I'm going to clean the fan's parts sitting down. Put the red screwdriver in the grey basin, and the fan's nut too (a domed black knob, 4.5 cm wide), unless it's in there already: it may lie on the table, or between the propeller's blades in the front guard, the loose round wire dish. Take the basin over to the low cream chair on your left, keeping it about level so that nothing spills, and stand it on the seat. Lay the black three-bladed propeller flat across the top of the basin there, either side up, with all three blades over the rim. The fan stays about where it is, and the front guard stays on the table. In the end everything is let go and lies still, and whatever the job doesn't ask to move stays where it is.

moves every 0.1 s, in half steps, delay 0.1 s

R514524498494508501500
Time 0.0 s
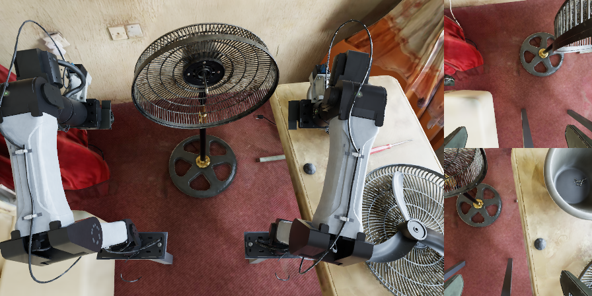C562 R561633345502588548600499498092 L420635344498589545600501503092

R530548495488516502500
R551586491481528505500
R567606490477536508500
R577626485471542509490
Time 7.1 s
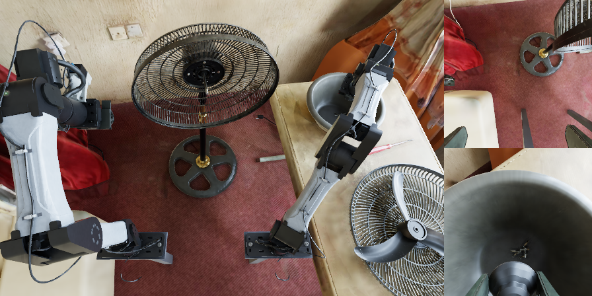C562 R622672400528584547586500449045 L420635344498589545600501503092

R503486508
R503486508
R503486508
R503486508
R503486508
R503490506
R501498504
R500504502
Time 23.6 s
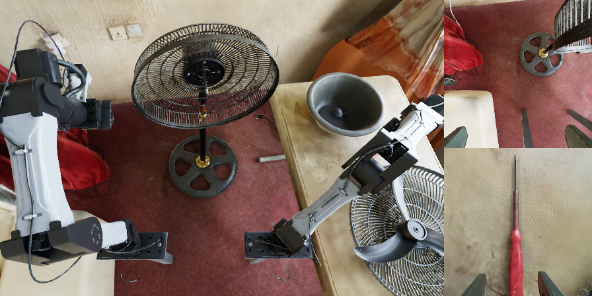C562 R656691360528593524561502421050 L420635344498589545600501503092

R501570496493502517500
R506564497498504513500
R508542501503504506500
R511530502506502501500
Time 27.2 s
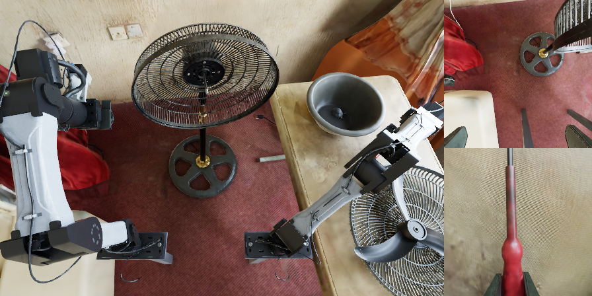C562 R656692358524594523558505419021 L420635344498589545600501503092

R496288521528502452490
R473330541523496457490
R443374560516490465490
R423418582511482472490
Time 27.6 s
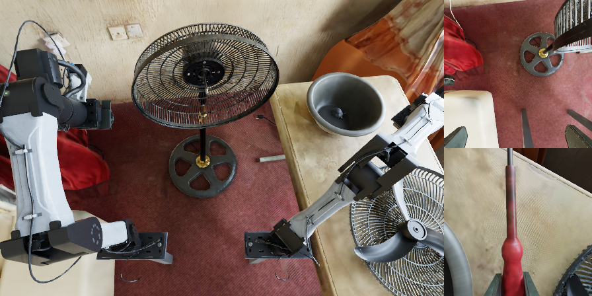C562 R655668364542583536560504420021 L420635344498589545600501503092

R414438588510480476490
R411446586510480478490
R409446585511480480490
R410448576511480480490
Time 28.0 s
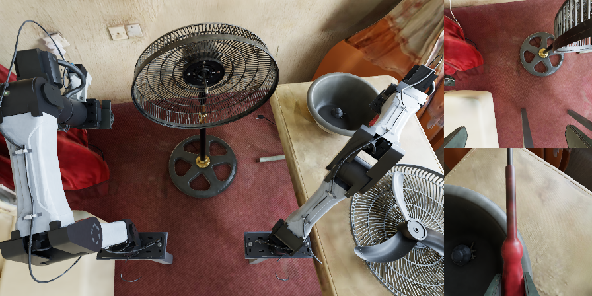C562 R640669381542579545571502429021 L420635344498589545600501503092

R411454572511480482490
R421454558511484484490
R429452549511486484490
R447450533512490486490
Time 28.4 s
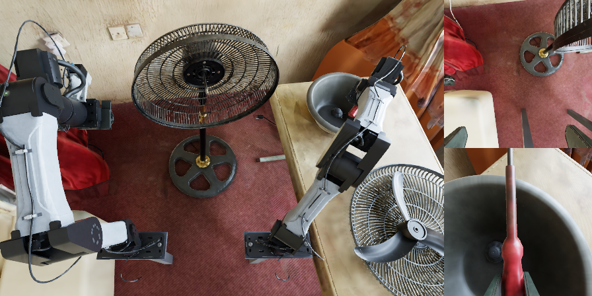C562 R626672393538577551579501439021 L420635344498589545600501503092

R457448524512492486490
R476442512512498488490
R487438504510500488490
R494434501510502488490
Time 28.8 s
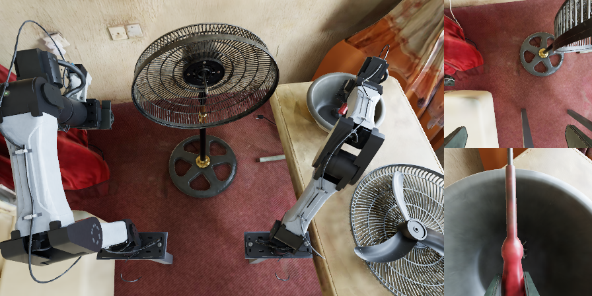C562 R621673396537576553581501442021 L420635344498589545600501503092

R496432501510502488490
R496432501510502488490
R494432501510500488490
R494432501510500488490
R494432501510500488490
R494432501510500488490
R494432501510500488490
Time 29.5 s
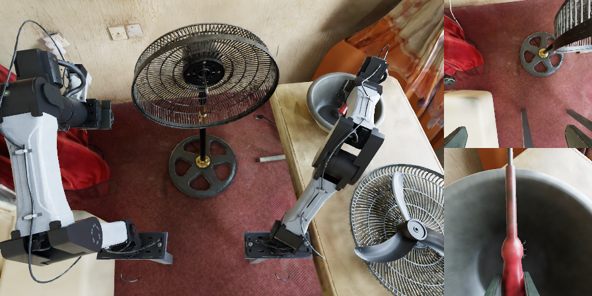C562 R621672396538576553581501442021 L420635344498589545600501503092

R496440501510500490490
R498460500507500493490
R500486502
hold
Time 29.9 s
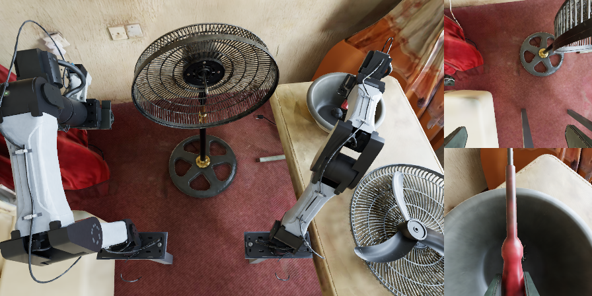C562 R621664396541571557581500441021 L420635344498589545600501503092

R500504502
R501504504
R501504504
R501504504
R501504504
R501504504
R500504502
R500504502
R500504502
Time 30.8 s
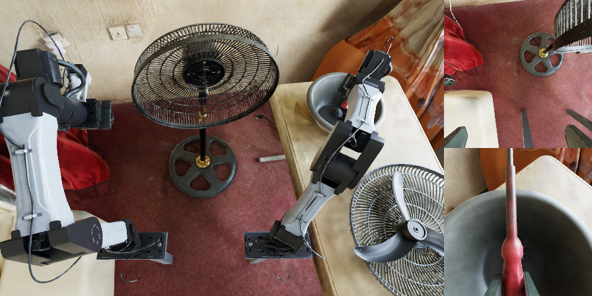C562 R621664396541571557581500441021 L420635344498589545600501503092

R500504502
R500534502
R500564502
R497606494494500503490
R494630491492500503490
R495626493490500504490
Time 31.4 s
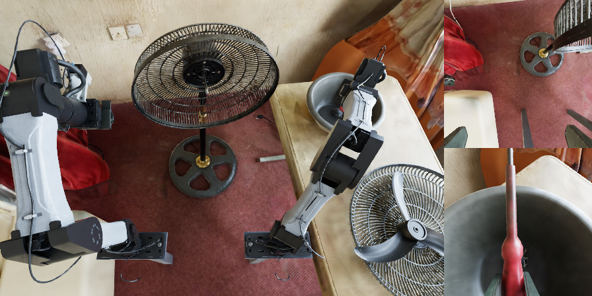C562 R621673397543567560581500441021 L420635344498589545600501503092

R494626491489500506490
R495614493489500506490
R494604491489500506490
R495580493489500506524
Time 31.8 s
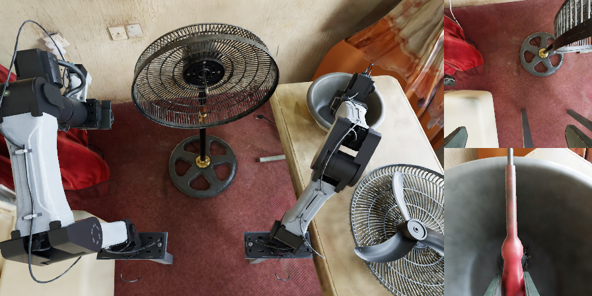C562 R621685397543567560581500441021 L420635344498589545600501503092

R495560493489500506524
R497548494491500506519
R497546494491500506500
R497548494491500506500
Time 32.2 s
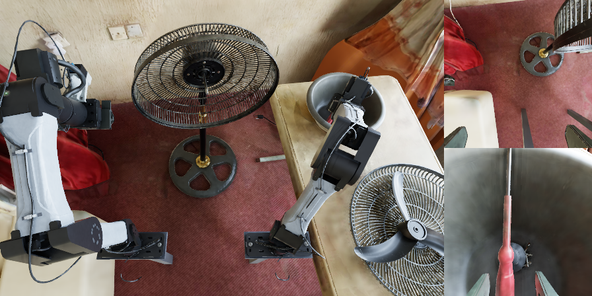C562 R621686396543568559581500441044 L420635344498589545600501503092

R497548494491500506500
R495500493496500503500
R492450491502500500500
R486410476
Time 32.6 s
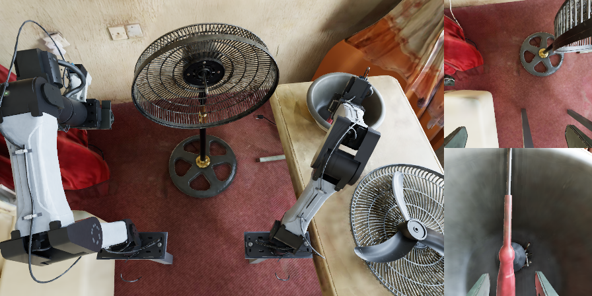C562 R620687395542570558581500441044 L420635344498589545600501503092

R482368469506502499500
R492352465507508505500
R502360465508514513500
R519394458506524525505
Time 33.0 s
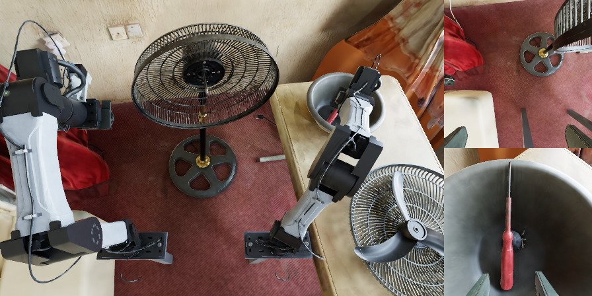C562 R616667388541572556580501440044 L420635344498589545600501503092

R528422449504532536505
R538456439504538546507
R538478441505540554505
R537508441504542558506
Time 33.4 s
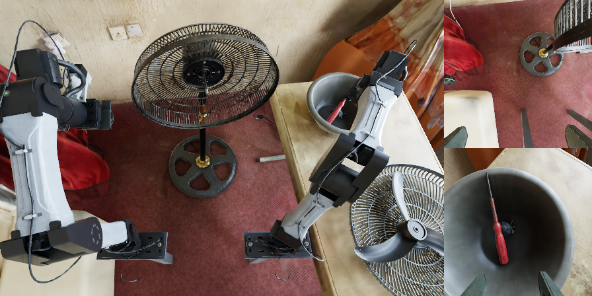C562 R621655376536581546566513426053 L420635344498589545600501503092

R536532447503542562500
R533556454499540563500
R532564460498540561500
R530564473501534551500
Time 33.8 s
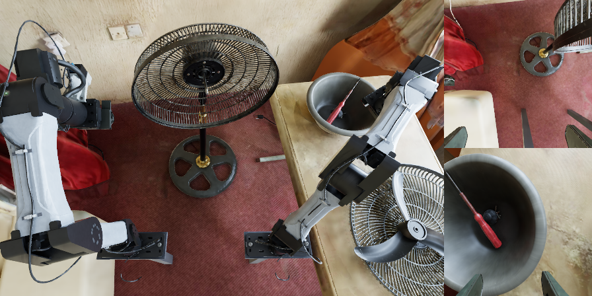C562 R626659365521590537542526413056 L420635344498589545600501503092

R528560483502530544500
R520560499500522533500
R514564510500514524500
R508552511501508518500
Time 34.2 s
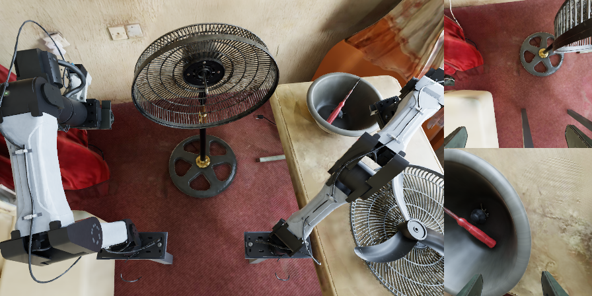C562 R630666362512593535527531409056 L420635344498589545600501503092

R505540507500506514500
R500536502498504514500
R502536500496504513500
R502536500496504513500
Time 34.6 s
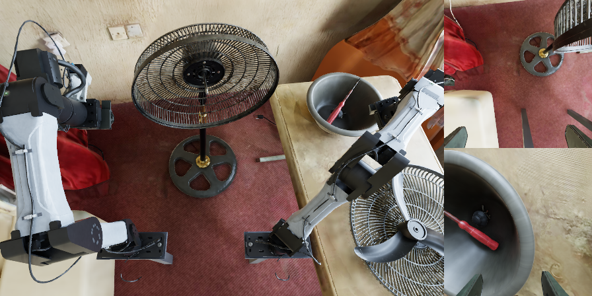C562 R630666363512592536526532409056 L420635344498589545600501503092

R504536499496504513500
R502536500496502513500
R504536499498502511500
R504534499498502511500
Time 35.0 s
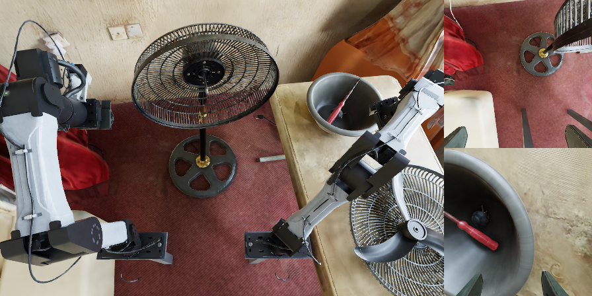C562 R630666364511593536526532409056 L420635344498589545600501503092

R502534500498502511500
R502534498496502513500
R500534498496502513500
R502534498496502513500
R502534498496502511500
R502534498496502511500
R502534498496502511500
R502534498496502511500
R498548488507502515500
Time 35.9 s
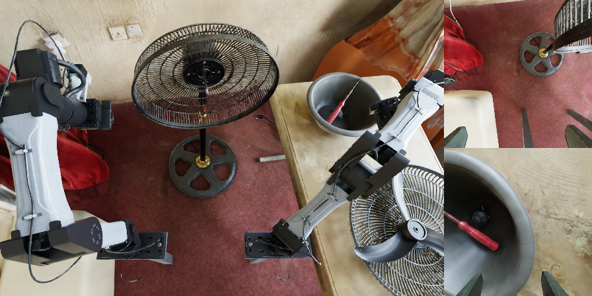C562 R630667364511593536526532409056 L420635344498589545600501503092

R494558479517502515500
R487570486519502517500
R482552501522498512500
R479536522526496508500
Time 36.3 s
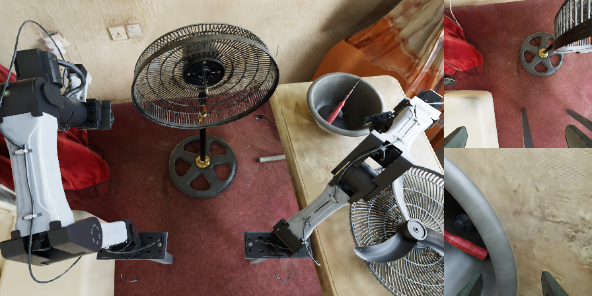C562 R631683362505591542521540411056 L420635344498589545600501503092

R476540526524496510500
R478532524520496511500
R479526522516498511500
R483526519510498510500
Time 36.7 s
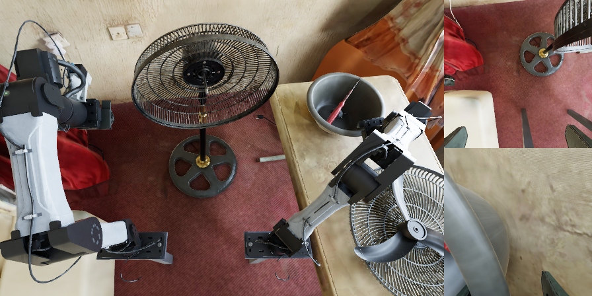C562 R630689366503586552521550416057 L420635344498589545600501503092

R485532517506500509500
R486530513501498508500
R483530507500498510500
R485522505499498508460
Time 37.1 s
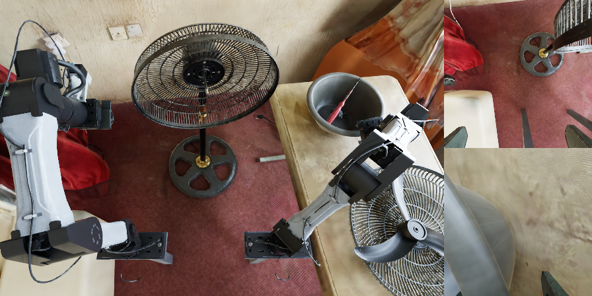C562 R630691368502584554521552417057 L420635344498589545600501503092

R487518504499498506460
R486518502499498506465
R488518500497500507480
R488518500497498507480
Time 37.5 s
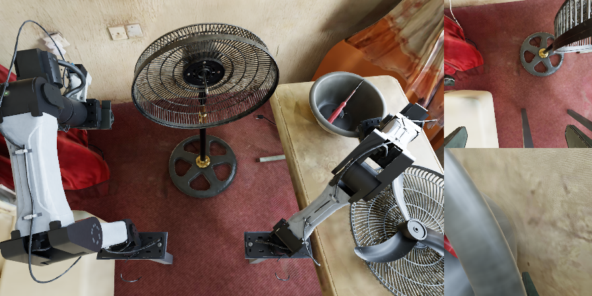C562 R630691369502584555520553418020 L420635344498589545600501503092

R488520500497498507480
R493476505502498500490
R500432510507498495490
R490404504507498495490
R486378500509498492490
R475372498513496492490
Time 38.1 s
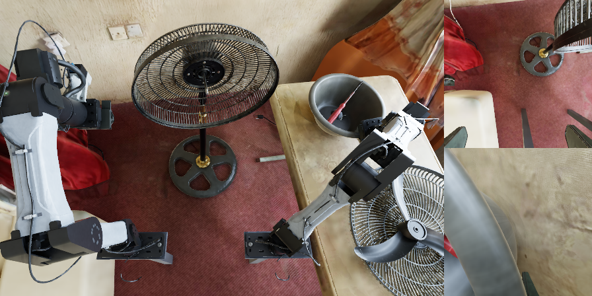C562 R627689365498587549517549414020 L420635344498589545600501503092

R471370497516494489490
R467396498515494491490
R467428498511494496490
R474448502512494498490
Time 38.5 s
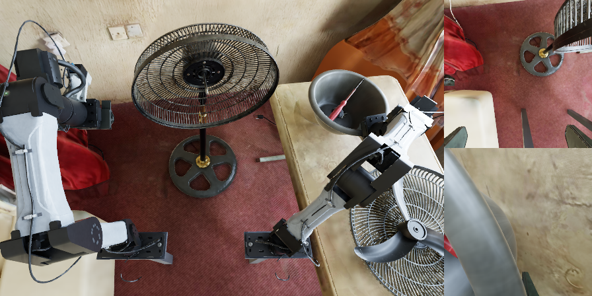C562 R624678363499587550518549415020 L420635344498589545600501503092

R481460505510494498490
R483460507512494498490
R483460509512494498490
R485460509511494496490
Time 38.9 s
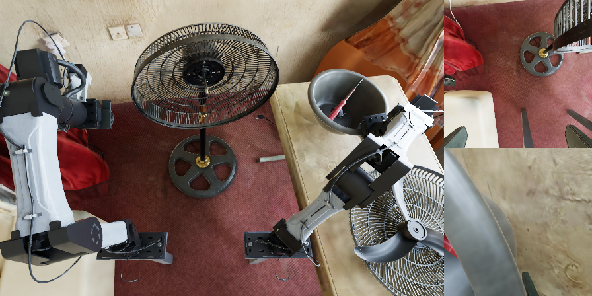C562 R623678362498587549518549414020 L420635344498589545600501503092

R485460509511494496490
R485460509511494496490
R485460509511494496490
R485460509511494496490
R485462509512494498490
R487472508510496500490
R491488506506498501490
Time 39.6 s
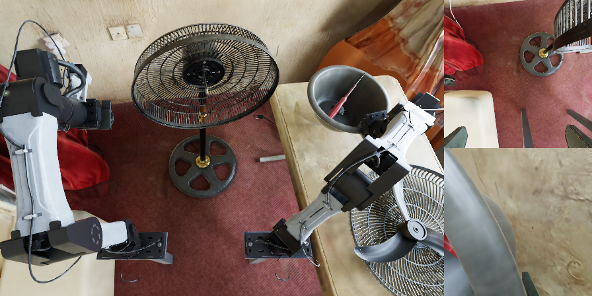C562 R622674363499585553521551417020 L420635344498589545600501503092

R494498503
R497500505
R499496504
R499496504
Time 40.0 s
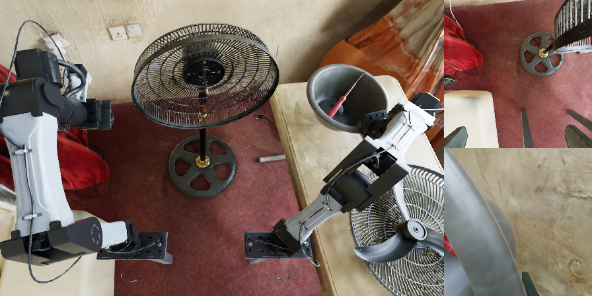C562 R621674363499585552520551417020 L420635344498589545600501503092

R499496506
R499496504
R499496504
R499494506
R499496506
R499494506
R489496494502494502490
R479498483502490502490
R463502464502482502490
R452504447504478501490
R437506432504472499490
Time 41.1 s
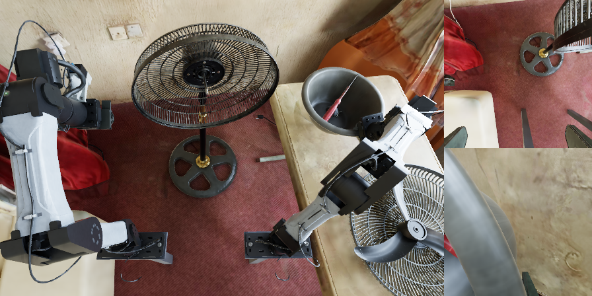C562 R615675358494586551526551418020 L420635344498589545600501503092

R431508418506468499490
R420510410506464499490
R411512410506462501490
R403514417506460501490
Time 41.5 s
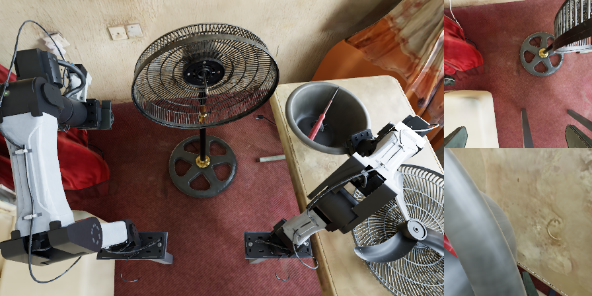C562 R601677342486586549538551423020 L420635344498589545600501503092

R398514424508460501490
R387512442508456501490
R380510454506456501490
R374508473507452503490
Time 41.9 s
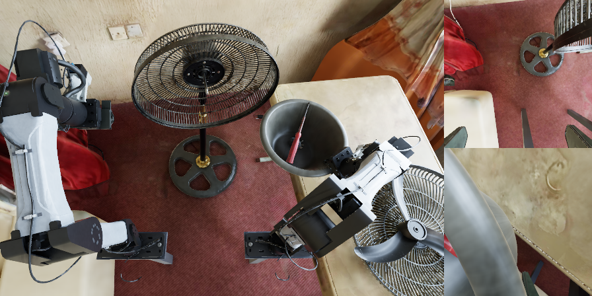C562 R583678330477586546554551433020 L420635344498589545600501503092

R363508485505448505490
R359506494503446508490 L520512488499502494500
R359506494502446510490 L541524477500502490500
R361504494500446510490 L566538460499504482482
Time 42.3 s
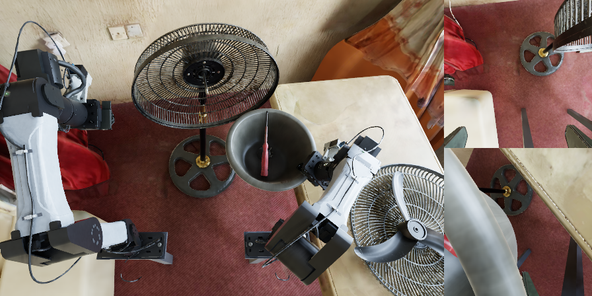C562 R560678328466585540574551456020 L422637343499590544600500502092

R361506492496446511490 L585542449500502476482
R364506489494452511490 L590544444495502470477
R372506488490458512490 L592548444490500467485
R390506488490470510490 L590550444486498464490
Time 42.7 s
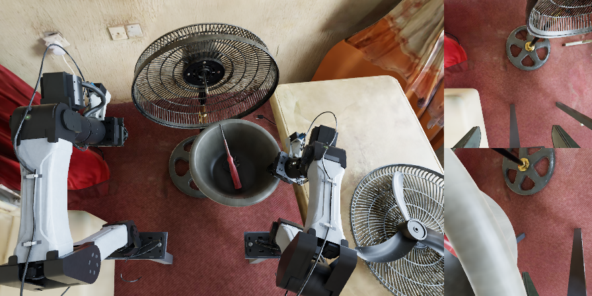C562 R537678326453584526585551486020 L435644334511590542599489498061

R405508490487476508490 L590554444483498462500
R423510489487484506490 L581550452482498467500
R437512490487490504490 L574548459480498469500
R456514491486496502490 L559544476484496476500
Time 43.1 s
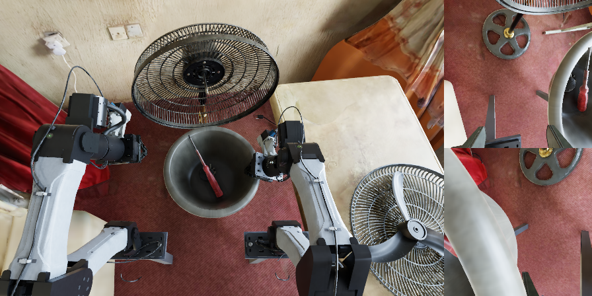C562 R522678325447583518585553501020 L448652326525591534597474497057

R466516494486498500490 L546542486487496482500
R483516497486502500490 L529528491492496487500
R492516499488504500490 L515514491494496491500
R498516500488506500490 L509506492497496494500
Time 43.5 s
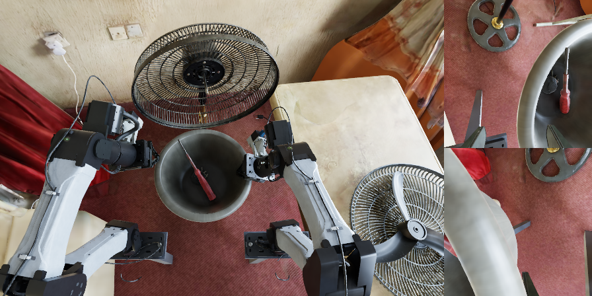C562 R518678324447583516585553503020 L453657325530591530595469499057

R498516500488504500490 L507504493
R498514500488504500490 L507504495
R498514500490504500490 L505506495
R498514500490504500490 L505506495
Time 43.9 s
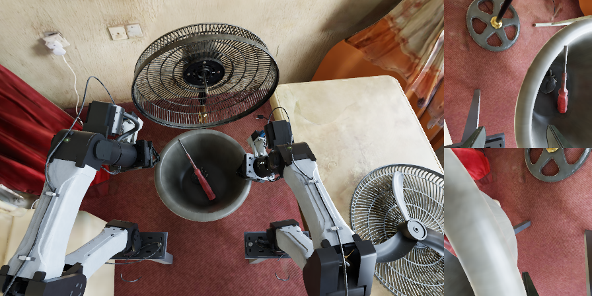C562 R518678324447583516585553502020 L453657325531590530595468500057

R498514502490504500490 L505506495
R498514502490504500490 L505506495
R498514502490502500490 L505506495
R498514502490502500490 L505506495
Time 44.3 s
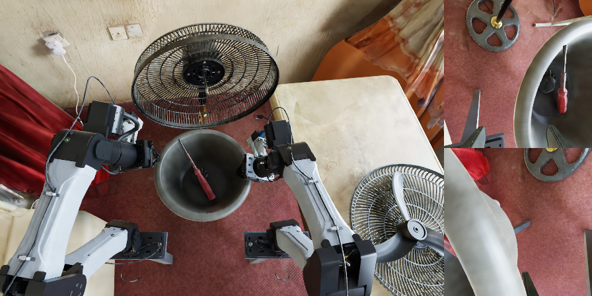C562 R518678324447584516585553502020 L453657325531590530595468500057

R498514502490502502490 L503504495
R498514502490502502490 L504502497
R498514502490502502490
R498514502490502500490
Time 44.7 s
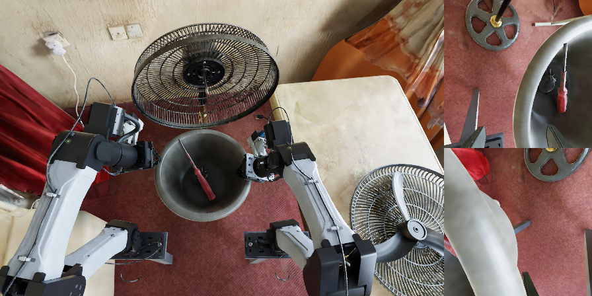C562 R518678324447584515585553502020 L454657325531590530595467501057

R498514502490502502490
R498510500492502501490
R498506500494502501490
R498506500494502501490
